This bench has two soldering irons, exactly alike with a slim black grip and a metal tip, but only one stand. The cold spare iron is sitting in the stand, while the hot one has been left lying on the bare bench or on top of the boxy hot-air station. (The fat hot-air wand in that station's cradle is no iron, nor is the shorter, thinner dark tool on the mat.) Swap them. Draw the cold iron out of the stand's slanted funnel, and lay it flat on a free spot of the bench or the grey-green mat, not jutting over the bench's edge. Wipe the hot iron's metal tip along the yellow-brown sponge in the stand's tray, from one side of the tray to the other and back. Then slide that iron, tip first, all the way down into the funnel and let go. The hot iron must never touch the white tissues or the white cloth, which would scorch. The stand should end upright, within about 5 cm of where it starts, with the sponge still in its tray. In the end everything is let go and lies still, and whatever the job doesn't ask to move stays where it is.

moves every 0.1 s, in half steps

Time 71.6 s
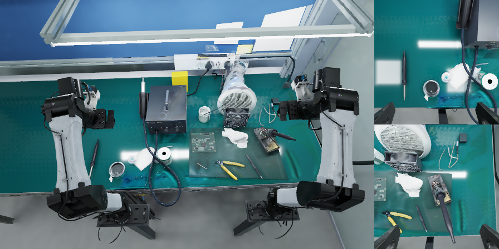C557 R594654367499588548600499503095 L416659361500591542600498503095

R502522498496494496460 L482524499500500502460
R506544498491488489460 L466546498500500502460
R508560497489480485469 L452564499504500504464
R512558501491476481489 L448560504510502507484
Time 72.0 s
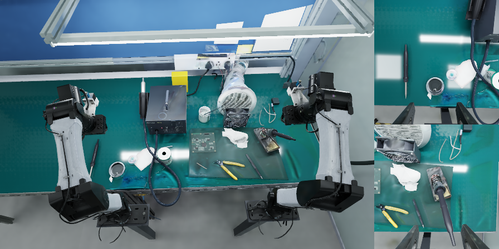C557 R594663365499591540600497508048 L410669359499593537600499506045

R512550503495476482494 L453550511516504507492
R512546505497474480500 L453546517517506509500
R512548505497474480500 L451550518517506509500
R512548505497474480500 L451552518517506509500
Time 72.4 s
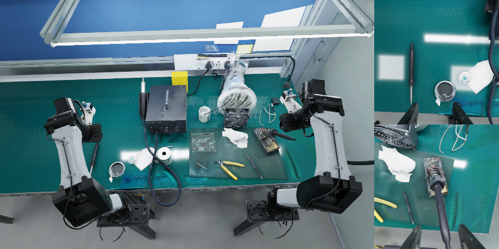C557 R596674364502594534598491520045 L403681358496592538600501506041

R510542507499476482500 L449552518517506511500
R507536509499478484500 L448550520519506511500
R505530508499478484500 L448548520519506511500
R503516508503484488500 L448550520519506511500
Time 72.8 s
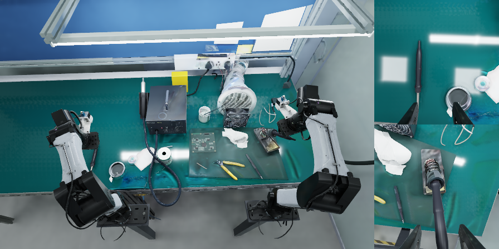C557 R597681364506595530595485529045 L395693358493591540600504507041

R502504506505488492500 L448552520517506511500
R500496506504492494500 L448558520515506511500
R498494506504494496500 L451562518513506511500
R498494504504496498500 L455558517513506509500
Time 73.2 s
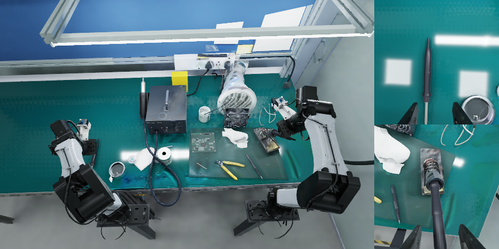C557 R597682365507595530593483532045 L388705357490590543599508507041

R498494504 L459546517513506509500
R498494502 L465534518514506507500
R498496500 L475520518512506507500
L483518515510506503500
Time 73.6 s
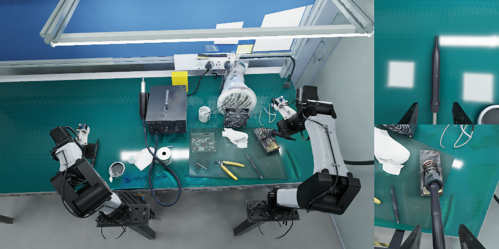C557 R597681365507594532593482532045 L383711358488588545599511506041

L489518511506504500500
L491520507
L496520506502502496500
L496518504
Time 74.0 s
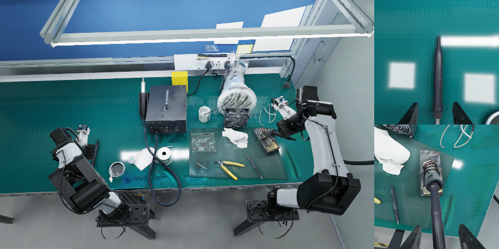C557 R597681365507594532593482533045 L382714359487588545599511505041

L496518504502502494500
L496520502502502494500
L498518504
L500512504
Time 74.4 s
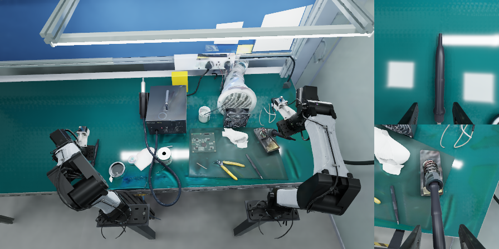C557 R597681365507594532593482533045 L381717358488589545599510505041

L502506504
L502504504
L504504502
L504504502
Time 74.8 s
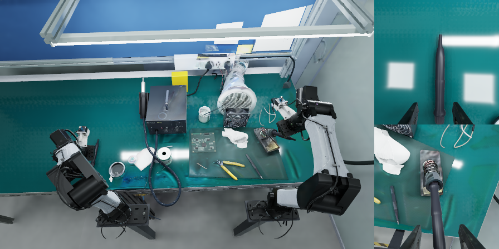C557 R597681365507594532593482533045 L381717359489588545599510505041

L504504500
hold
hold
hold
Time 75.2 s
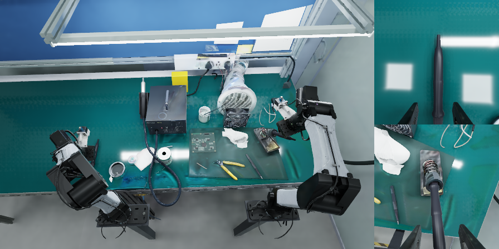C557 R597681365507594532593482533045 L381717359490588546600509505041

hold
hold
R500516504490500499500 L498520502494500496500
R502532506482502501500 L496538504491500491500
R503546508474502502500 L496548504487500489500
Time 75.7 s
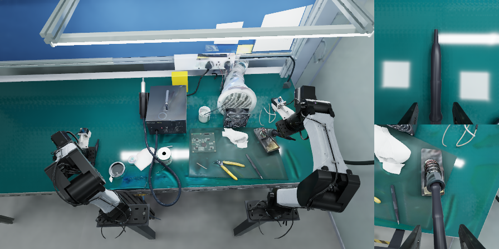C557 R597684366506596528593484534045 L382723358494590542600504504041

R506548504474502502500 L494538506491500491500
R504538500478502500500 L489520511494500496500
R504518498486504499500 L485502515
R504516498488504499500 L485498515500498500500
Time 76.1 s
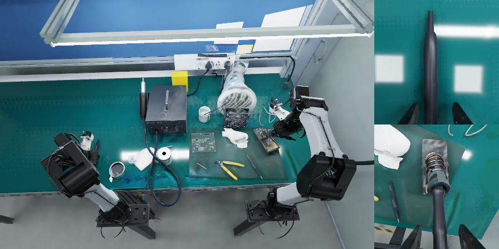C557 R597690367505598518593488535045 L383729358499593537600499504041

R502516498488504501500 L487500513500500500500
R502518498486502501500 L489504511498500500500
R502518498486502501500 L489504509498500498500
R504516498488502501500 L489502509498498500500
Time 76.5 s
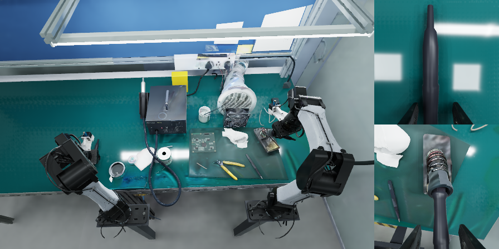C557 R597693367505599513593491535045 L383731358501593535600498504041

R504516498488502501500 L489502511498500500500
R504510498490502499500 L489500509
R504506496492502499500 L491498509
R504500496494502500500 L494498506
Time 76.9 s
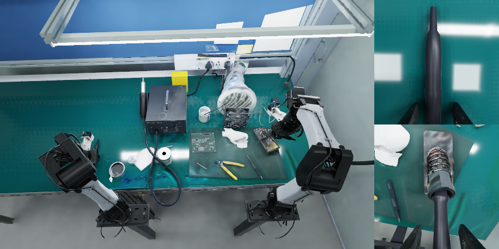C557 R598695367504599511593492536045 L382732358501593536600497504041

R502498496 L496498504
R502498496 L496498504
R504498496 L496498504
R504498498 L496498504
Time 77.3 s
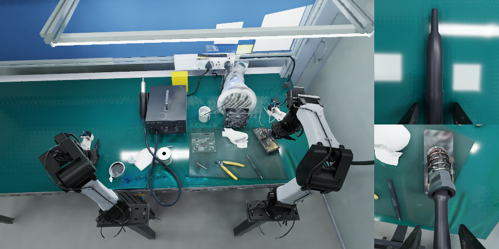C557 R597695367504599509593493536045 L381732359501593536600498504041

hold
hold
hold
hold
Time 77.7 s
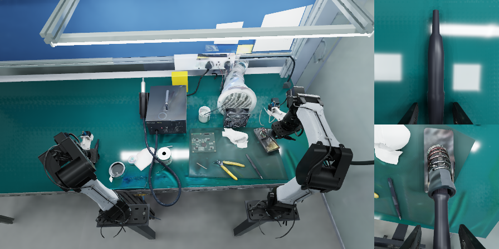C557 R598695366504600508593493536045 L381732359501594535600497504041

hold
hold
hold
R502500502500500500460 L500500500500498500460
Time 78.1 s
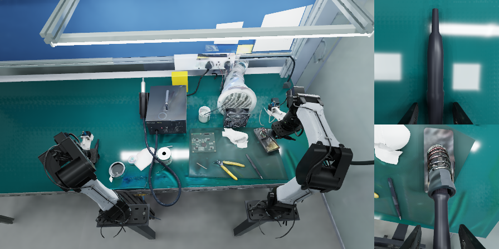C557 R598695366504600508593493535035 L381732359501594535600497504030

R504500502500500500460 L500502500500498500460
R504500502500500500475 L500502500500498500482
R502500500502500500481 L502502500500500500481
R502500500502500500481 L502502500500498500481
R502500500502500500481
R506484476510502499490 L502472502508500507490
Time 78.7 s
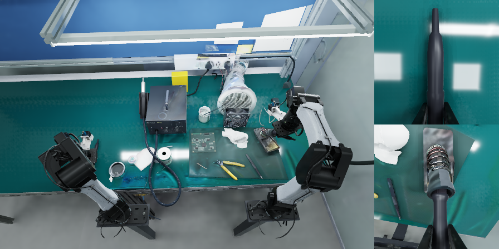C557 R598695367504600508593493535019 L381732359501594535600497504020

R507468452518506495490 L504444506517502513490
R507456428527508494490 L518426523525510514490
R506450418529508492490 L535420543529520512490
R503460428527508494490 L543434549528524506490
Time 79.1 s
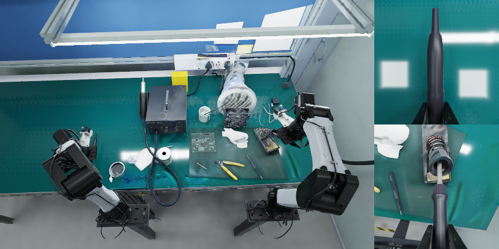C557 R599688357507597521595487530019 L383723362496590543600504500020

R503470436525508494490 L556444552526530502490
R502474440527508492490 L558440554530532504490
R502476444525508492490 L558436554530532504490
R519490465530506498490 L562430557534534506490
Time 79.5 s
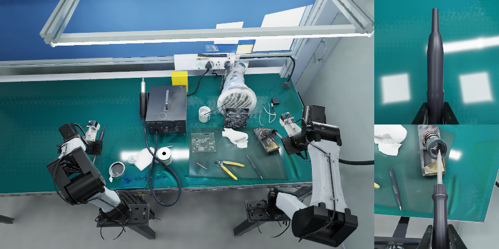C557 R600683347512593535595479522019 L391717369501586551599506488020

R535508484530506506490 L564430555534534506490
R540520503529502510490 L560434552534534506490
R540528525535488511490 L567434551534534504490
R543534541541478511490 L571434549536536505490
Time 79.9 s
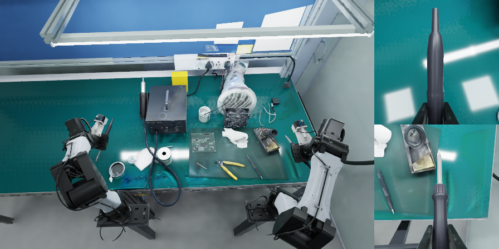C557 R608688342511590542598483510019 L400710375508580559596509474020

R543536543541474509490 L571436545534534504490
R540538553541468509490 L571436541536534507490
R538540561543464509490 L574440535534534506490
R540548561543464511490 L578442534534536504490
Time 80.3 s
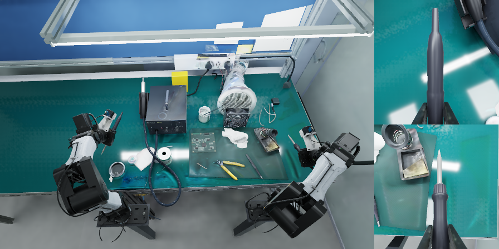C557 R616698346499585553599492514019 L411704380516574566591515461020

R524526550536470505490 L556452526528528504490
R522524550536472501490 L557452522528526504490
R526526552538474501490 L565452521530528504490
R532550552535474509490 L581448522534534504490
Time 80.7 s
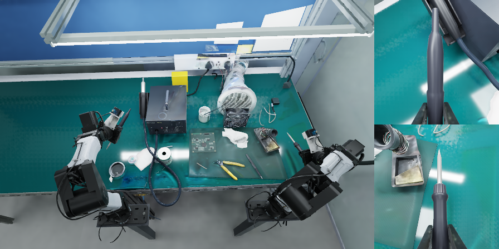C557 R622706351489578561597496522019 L419700383523569569586520452020

R523538540529480508490 L563452519530528502490
R521534542532482502490 L563452519530526502490
R523534542534484500490 L569452517532528504490
R527554542534484506490 L583448516534532504490
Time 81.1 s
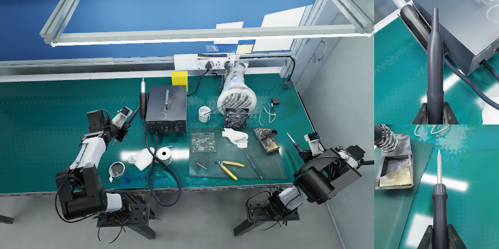C557 R627715355481572567596499528019 L429697385530563571579525444020

R518540533526488504490 L565454513530526502490
R516532531526488500490 L565452511532526502490
R518524533528490498490 L574454509534528502490
R520538532528490502490 L588452508536532503490
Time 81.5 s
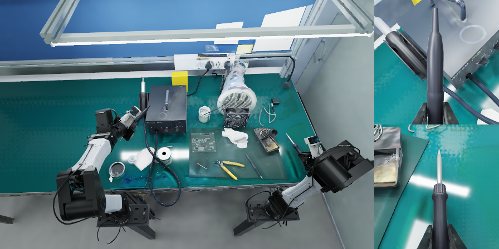C557 R630725358477567570595501530019 L440695386538558572572530437020

R512538525522492506490 L598450505538534503490
R511524521518494503490 L596448505540532501490
R509512521516496503490 L596448501540532501490
R505504516514496503490 L568452503534524500490
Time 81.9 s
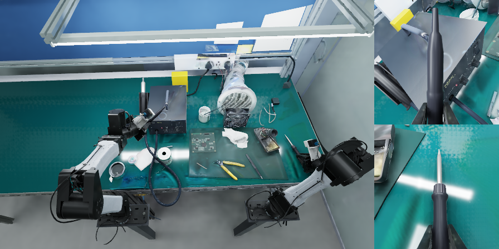C557 R632731360473563573595504532019 L455692385550551570561537430020

R501502512510496503490 L566454501534522500490
R497500508506496500490 L572460499534522498490
R498500506506496498490 L587464494536524499490
R496500506506496498490 L570468497532518498490
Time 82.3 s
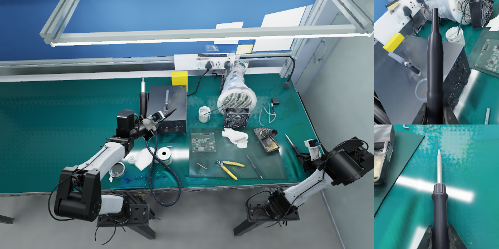C557 R632731360473562574595504532019 L467690384559544568552544427020

R498500506506498498490 L564472499532516498490
R498500506506498498490 L568474497532514498490
R498502504 L581476492532516496490
L567476493528514496490
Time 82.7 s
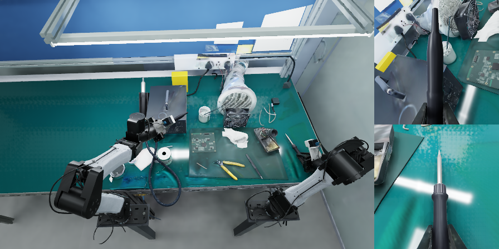C557 R633731361473561575595502532019 L479690381566538565544551426020

R496500500 L563474494529512494490
R494500498 L565474493530510494490
R494500498 L577476488533512492490
R494502498 L565478487527510494490
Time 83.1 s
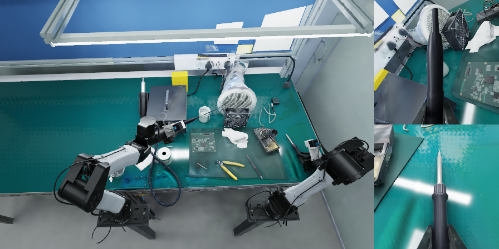C557 R633731361473560576595501532019 L491691378571533562538556426020

R494502498 L561474488529508492490
R496502498 L563470487531508490490
R496502498 L574476481531510488490
R496502498 L559478482527508490490
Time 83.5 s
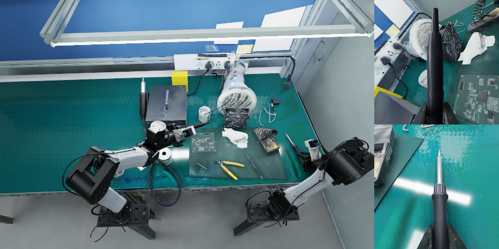C557 R633731361473560576595501532019 L502693375576528559534560428020

R496502498 L557474484527506490490
R496502498 L561470482529506488490
R496502498 L576474479529508488490
R496502498 L561472482527508488490
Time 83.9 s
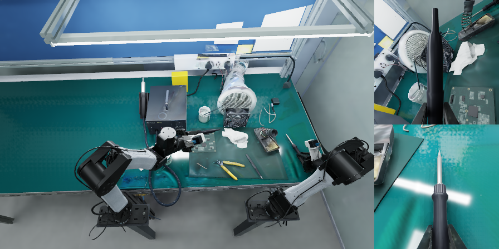C557 R633731361473560576595501532019 L513696370580525555529564429020

R496502498 L561462486529506486490
L567452489531506482490
L581452486533508480490
L567456485529508482490
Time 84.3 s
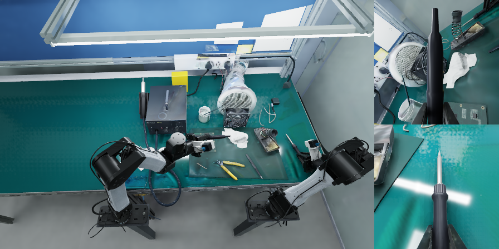C557 R633731361473559576595501532019 L524698365583521552526568431020

L563456485529506482490
L565456485529506482490
L580460482529508482490
L563462483525508484490
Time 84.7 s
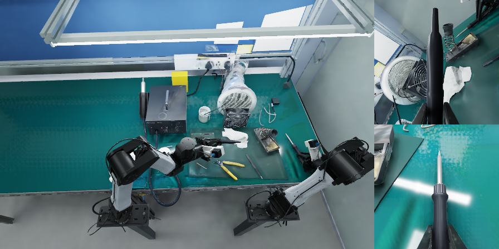C557 R633731361473559576595501532019 L535700361586515548523573435020

L564464481525508484490
L561462482527508484490
L566466481527508484490
L560468478525508486490
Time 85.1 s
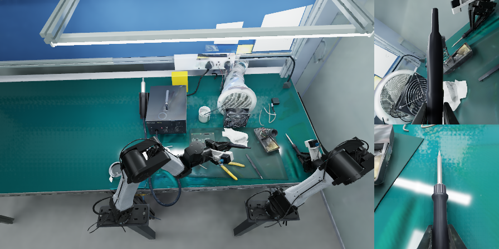C557 R633731361473560576595501532019 L545701358589511543520577439020

L537466485519504487490
L531462492519502487490
L526462496517502485490
L530466494517504487490
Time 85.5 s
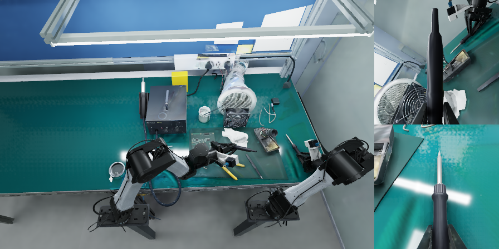C557 R633731361473560576595501532019 L550701356591508541519579442020

L527470490515504487490
L523468492515504487490
L521468491515504487490
L521468493515504487490
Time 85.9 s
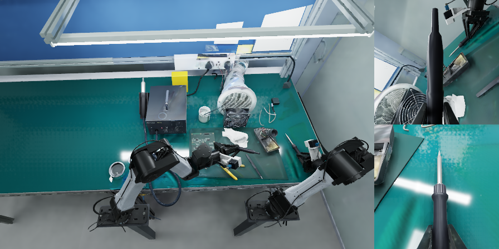C557 R633731361473560576595501532019 L553702355591507540518581444020

L521468491513504489490
L519466491513504489490
L513466493511502489490
L508472497509502489490
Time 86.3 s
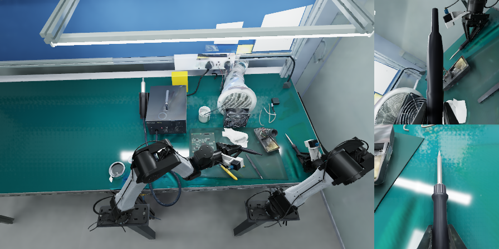C557 R633731361473560576595501532019 L555701354592506539518582445020

L506474498509500489490
L506474498509500489490
L504470498509500489490
L504470498509500489490
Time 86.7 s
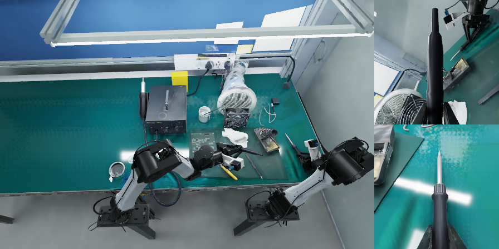C557 R632731361473560576595501532019 L556700354592504538519582447020

L502476500507500492490
L502484500502500494490
L500494500
hold
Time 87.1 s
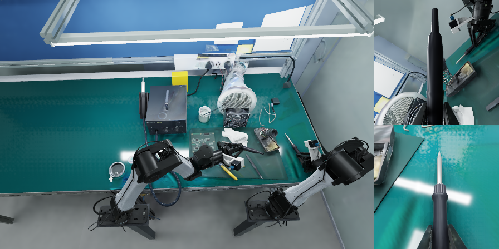C557 R632731361473560576595501532019 L556697354592499538522583449020

hold
L500504500
L500504500
L500504500
L500504500
L500504500
L500504500
hold
R500500500500500500536 L500504500
R500500500500500500536 L500504500
R502500500498500500529
